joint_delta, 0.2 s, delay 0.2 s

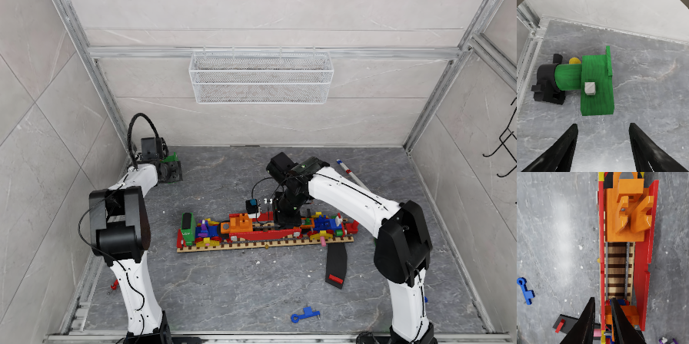R joints 40 118 104 -67 -13 -54, 309 1 132, -3 27 -96, 100 7 -1, 20. L joints 8 119 87 -21 2 -3, 534 370 89, 60 4 -80, 14 -99 6, 64. Camera -120 65 888, 64 -1 -77, 0 -100 1

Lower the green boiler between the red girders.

R500500500500500500501 L502526522503492487501
